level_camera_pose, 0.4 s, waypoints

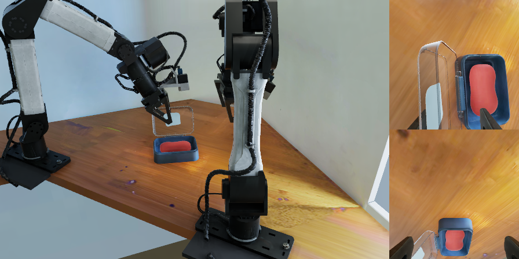R 90 443 863, -9 100 -3, 15 -2 -99, 93. L -81 490 910, 52 83 -21, 6 -28 -96, 53. Camera 571, 0 50 86, 100 1 0
R523611466491600497515498401093 L480623477552583479506472404053

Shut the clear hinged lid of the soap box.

R523611466491600497515498401094 L481616467551586507511501401044
